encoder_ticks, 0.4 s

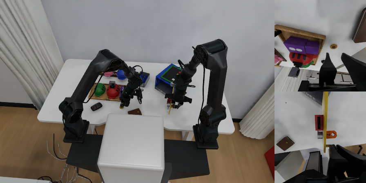R joints 27 108 -32 -1 17 41, 201 -200 112, 1 1 -100, -20 -98 -1, 14. L joints -44 139 -73 23 50 16, 263 120 49, 0 40 -92, -99 -15 -6, 42. Camera -478 -11 983, 67 3 -74, 5 -100 0
2350,3272,1688,2040,2244,2510,14,1547,3626,1214,2306,2612,2235,42

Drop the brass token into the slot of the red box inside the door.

2350,3272,1689,2041,2243,2510,7,1471,3729,1113,2403,2764,2269,42
